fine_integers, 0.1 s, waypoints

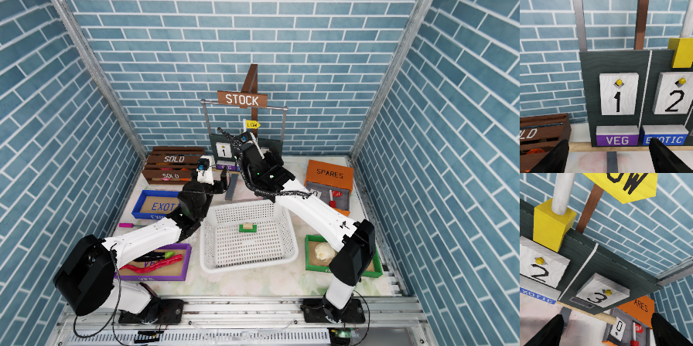R 415 -74 345, 91 -16 -38, 6 -85 52, 80. L 407 105 292, 99 -15 0, -15 -99 0, 75. Camera -126 -51 893, 64 -1 -76, -1 -100 1
41508,-7410,34487,22607,4776,14352,7987,40733,10547,29192,21478,-1685,21418,7463

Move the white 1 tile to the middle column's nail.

40491,-10404,33487,22792,7339,12431,8014,42722,8536,29192,21673,-1068,21734,7490
